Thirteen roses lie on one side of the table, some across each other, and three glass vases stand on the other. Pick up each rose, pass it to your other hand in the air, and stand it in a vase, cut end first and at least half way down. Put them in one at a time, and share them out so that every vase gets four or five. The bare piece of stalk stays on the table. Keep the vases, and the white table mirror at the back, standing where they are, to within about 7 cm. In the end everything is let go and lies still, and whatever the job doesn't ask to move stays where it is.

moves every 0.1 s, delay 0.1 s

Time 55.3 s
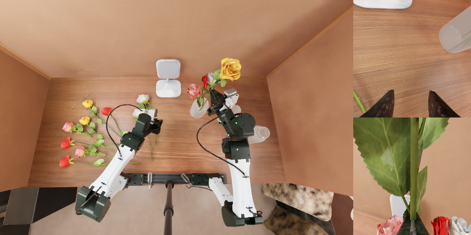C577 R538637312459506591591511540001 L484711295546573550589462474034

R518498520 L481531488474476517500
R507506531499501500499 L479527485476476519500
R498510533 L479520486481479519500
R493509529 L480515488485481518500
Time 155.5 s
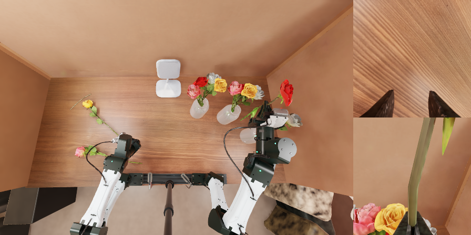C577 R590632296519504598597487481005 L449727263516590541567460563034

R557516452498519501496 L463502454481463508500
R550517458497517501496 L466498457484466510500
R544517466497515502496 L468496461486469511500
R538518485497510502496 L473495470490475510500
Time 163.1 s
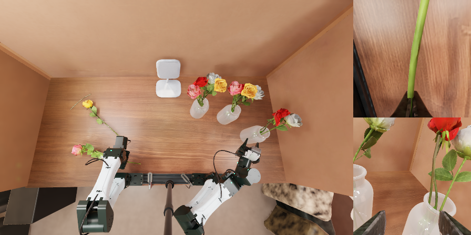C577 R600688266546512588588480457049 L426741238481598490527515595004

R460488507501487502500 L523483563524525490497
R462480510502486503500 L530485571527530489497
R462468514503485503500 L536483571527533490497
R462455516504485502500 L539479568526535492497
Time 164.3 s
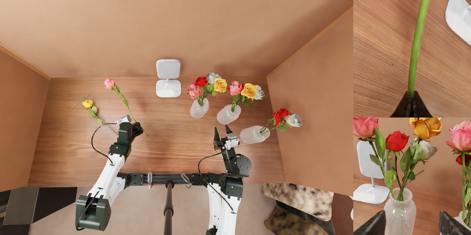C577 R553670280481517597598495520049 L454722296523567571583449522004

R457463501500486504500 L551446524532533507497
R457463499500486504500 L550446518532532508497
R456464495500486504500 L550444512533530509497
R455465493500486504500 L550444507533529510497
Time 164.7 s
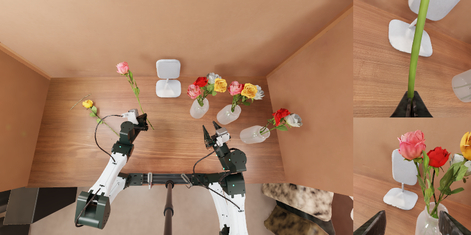C577 R536662281461520590592500540049 L466706305541541582586453480004

R456465490500487504500 L549444500534528510497
R456466489499487503500 L548443496536527511497
R460468487499488503500 L545445490535524511497
R463469486500490503500 L542450486533522511497
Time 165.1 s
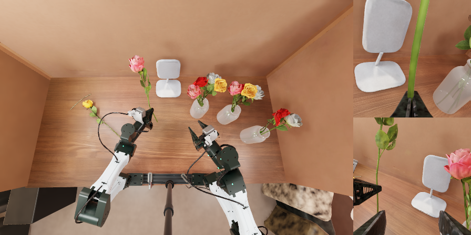C577 R519656278443522579582504557049 L478689308557513581581474447004

R472472487501492503500 L535458485528518509497
R479474488501494503500 L530465485524515508497
R489479492501497502500 L525474487517512506497
R494481494 L520481489512510504497
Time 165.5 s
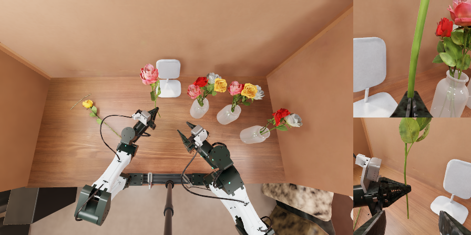C577 R508652275434524571574507566049 L485677305566496575575496433004

R500482496503501502500 L516486492507509503497
R502482497503501502500 L515488493505508502497
R503483498503501502500 L514488493504507501497
R503483498503501502500 L513488494504506501497
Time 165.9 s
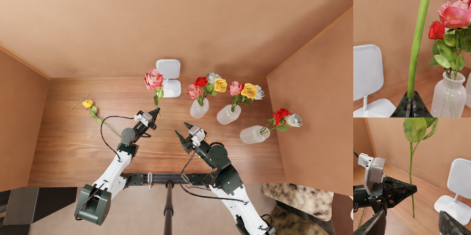C577 R506652274433525570574508567049 L487676304569494573573501431004

R503483498503501502500 L513488494504506501497
R503483498503501502500 L510488495504505500497
R503486498503501501500 L507489497503504500497
R502492499 L504492499
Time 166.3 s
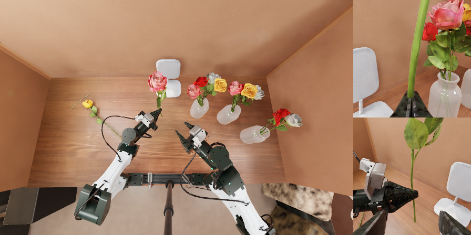C577 R506649274433522571574508567049 L489675303572493569570503428004

R501497499 L502495499
L500498500
hold
hold
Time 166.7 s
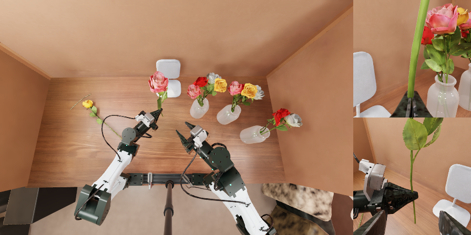C577 R507648274434522572574507567049 L490673302573492568568504427004

hold
R497498503502500501500
R494497506503500502500
R487497515506500505500
R480502523506501505500
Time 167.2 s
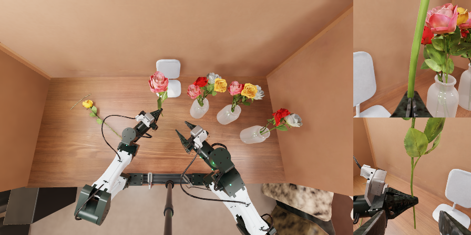C577 R506644274433516572574506567049 L490673302573492568568504427004

R472513531505501505500
R467522536503501504500
R464528540500501503500
R463529540498501501500
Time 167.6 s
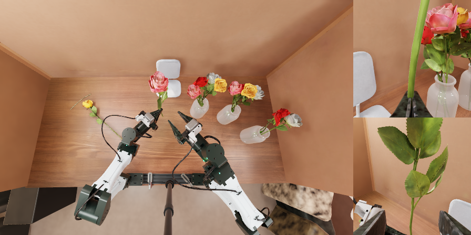C577 R497638284432498573573503568049 L490673302573492568568504427004

R469523534497501500500
R472518531497501500500
R480506523499501501480
R486498516500501502480
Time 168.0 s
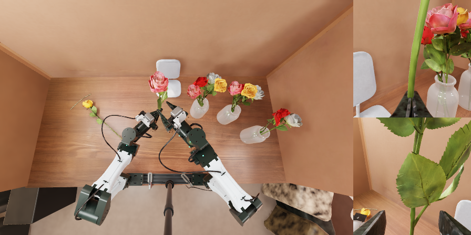C577 R486646296432500574574504568044 L490673302573492568568504427004

R492497510500500502491
R495498507
R497501505
R497502504
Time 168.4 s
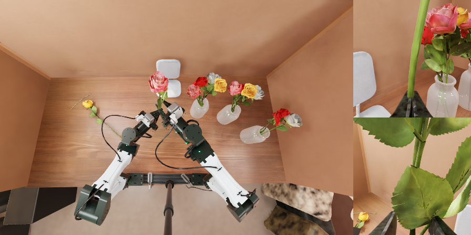C577 R484645298433499574574504567030 L490673302573492568568504427004

R498501503
R498501503
R498502503499500500470
R499501502499500500470
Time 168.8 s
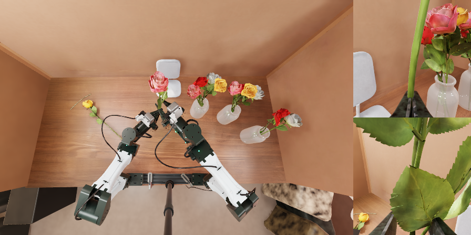C577 R484645299433499574574505567020 L490673302573492568568504427004

R500500501500500500491
hold
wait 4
L497500496500500500531
R501500500 L494500493500500500531
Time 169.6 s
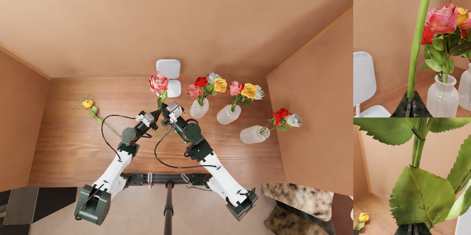C577 R483645299433499574574505567003 L490673302573492568568504427009

R505494498 L487503489499499500518
R509487495 L480509487497498500500
R521480494500501500497 L471523492490495500500
R533472495501503501497 L468534498484493500500
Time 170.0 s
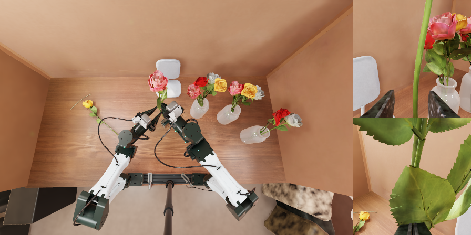C577 R484645299433501574574505567003 L486671300571491570570505429033

R551466499503506502497 L464542509477489499500
R560463500504508503497 L461546517473486498500
R569472506503510502497 L457548522470482497500
R572481510502512501497 L455543526470479497500
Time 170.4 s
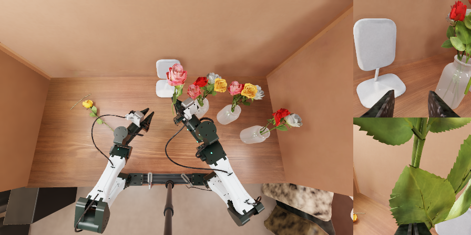C577 R501638302441501580580506559003 L474685304562513577578487439033

R575488510500513501497 L451541525470477497500
R576492507500513500497 L447541521471475497500
R577491499500513500497 L445541513471474498500
R577490493501514500497 L445542506470474498500
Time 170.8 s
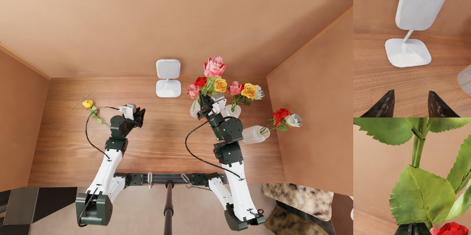C577 R528636308458503591591507542003 L459701310544543579589469467033

R575489486502514501497 L445539499471474498500
R574490482501514500497 L445537493471474499500
R572494475500514500497 L447535485471474499500
R570495471500515500497 L448533480471474500500
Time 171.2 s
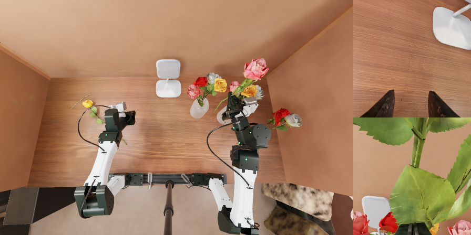C577 R558634306479503598598508520003 L442715308525571566593463505033

R567495464500515500497 L451529473470474500500
R564496459500515500497 L452526468470474501500
R559497453500516500497 L455520463470474501500
R554497449500516501497 L457517460470475502500
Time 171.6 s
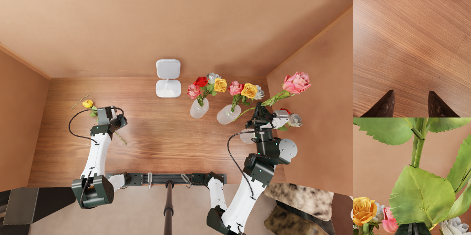C577 R585634295504505600600509496003 L427723296511591540587472541033

R548498443500517501497 L464512462474478502500
R545500440499518501497 L469509465477481502500
R538502440499518501497 L477506473482486502500
R532502442499517501497 L482505479486489502500
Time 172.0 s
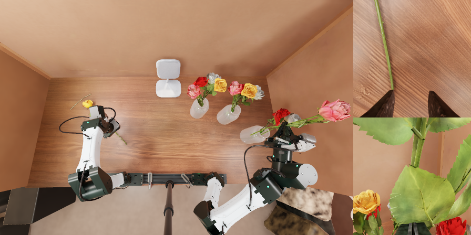C577 R607633276531506595595510469003 L417726283505599513575488565033

R526502456500514501498 L488505488491493503500
R524502469500511501497 L491505492494496502500
R525504492500507501498 L493505495496497502500
R529505507500505501497 L494506494496498501500
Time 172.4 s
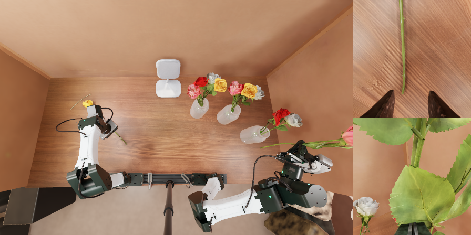C577 R618633261549506587587510451003 L414725281503600506571493570033

R529506526500503501497 L495506494496498501500
R529509539500503502498 L496506495496498501500
R525512543500503502498 L497505496497499501500
R520508539500505501497 L498503497
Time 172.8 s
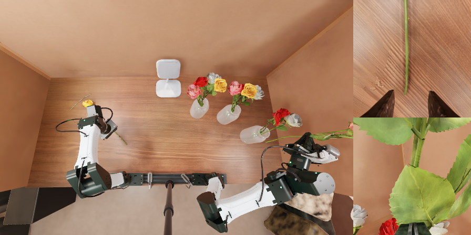C577 R628635271548506587587511452003 L413726280502600504571495571033

R514504529501505500497 L499501498
R511502523501505500497 L500501498
R507502513500505500498
R504500507500504500498
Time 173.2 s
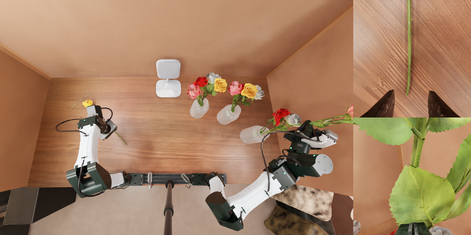C577 R633638282549507587586512450003 L413727280501600504570496571033

R502498501501503499497
R500497500
hold
hold
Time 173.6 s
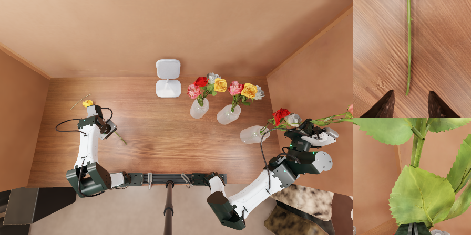C577 R634638283551506586585511448003 L413727280501600504570496571033

hold
hold
hold
hold
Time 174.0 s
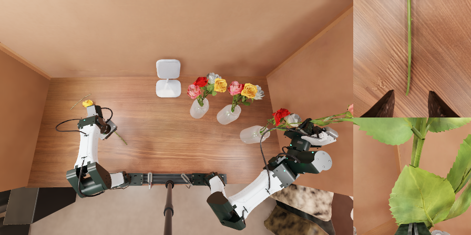C577 R634637283552506585585511448003 L413727280501600504570496571033

hold
hold
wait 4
R499502499
R500503500
